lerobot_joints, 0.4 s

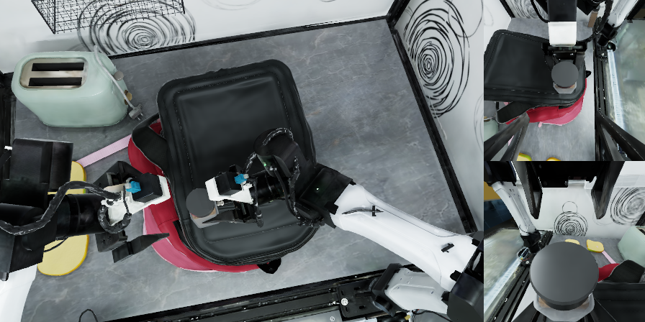R joints 39 86 57 -5 -51 -27, 220 48 230, -9 93 -35, 100 10 -1, 46. L joints -18 78 91 -83 40 59, 216 126 318, 8 -70 -71, -99 -12 0, 88. Camera 76 8 894, 32 -6 -95, -18 -98 0
{"right_j1.pos": 39.1, "right_j2.pos": 86.0, "right_j3.pos": 56.8, "right_j4.pos": -4.6, "right_j5.pos": -51.4, "right_j6.pos": -26.8, "right_grip.pos": 48, "left_j1.pos": -17.7, "left_j2.pos": 77.6, "left_j3.pos": 91.3, "left_j4.pos": -83.1, "left_j5.pos": 40.3, "left_j6.pos": 59.2, "left_grip.pos": 92}

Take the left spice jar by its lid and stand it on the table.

{"right_j1.pos": 39.1, "right_j2.pos": 85.7, "right_j3.pos": 56.5, "right_j4.pos": -4.9, "right_j5.pos": -50.9, "right_j6.pos": -26.6, "right_grip.pos": 35, "left_j1.pos": -17.9, "left_j2.pos": 78.7, "left_j3.pos": 92.1, "left_j4.pos": -84.2, "left_j5.pos": 41.7, "left_j6.pos": 59.6, "left_grip.pos": 93}
